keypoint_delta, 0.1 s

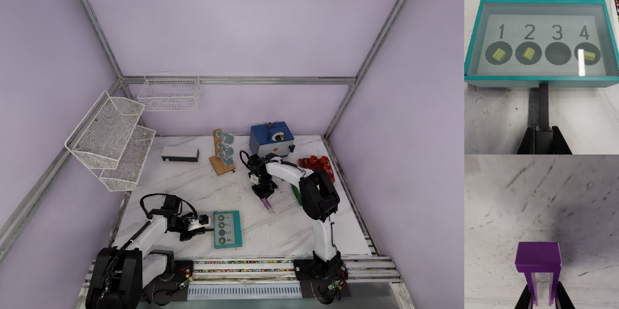R 159 851 420, 7 99 -15, 86 2 51, 20. L -125 852 265, 68 74 5, 7 0 -100, 14. Camera 882, 1 78 63, 100 -1 0

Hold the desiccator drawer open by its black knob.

R512514496516491466525490468 L500501500501499508502499496
